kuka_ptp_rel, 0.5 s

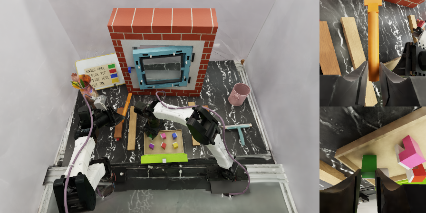R joints 57 126 101 -64 -1 86, 197 73 42, 0 1 -100, -47 -88 -1, 23. L joints 9 52 27 -10 40 -16, 265 230 144, 73 -53 -43, -24 -79 56, 18. Camera -179 -1 964, 52 3 -85, -1 -100 -4

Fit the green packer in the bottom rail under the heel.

R: PTP_REL {A1 -0.03, A2 -1.07, A3 4.40, A4 -5.68, A5 0.26, A6 -0.14}
R: GRIP(0.0)
L: GRIP(0.0)
